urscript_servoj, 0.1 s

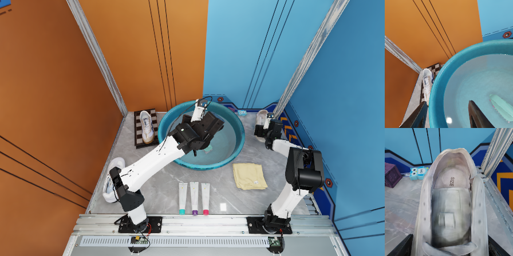R joints -8 106 63 13 2 0, 515 -384 114, 85 -16 -51, -17 -98 2, 81. L joints -55 97 114 -60 -61 -18, 346 71 382, 91 23 -35, 8 -92 -39, 50. Camera -124 57 882, 64 1 -77, 1 -100 0
servoj([-0.1414, 1.8423, 1.0994, 0.2291, 0.0362, -0.0034]) # right
rq_move(39) # right
servoj([-0.9621, 1.6919, 1.9967, -1.0503, -1.0665, -0.3159]) # left
rq_move(122) # left

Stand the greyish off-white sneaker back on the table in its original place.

servoj([-0.1669, 1.9131, 1.0619, 0.3654, 0.0819, 0.0414]) # right
rq_move(145) # right
servoj([-0.9591, 1.6925, 1.9890, -1.0893, -1.0745, -0.3108]) # left
rq_move(121) # left
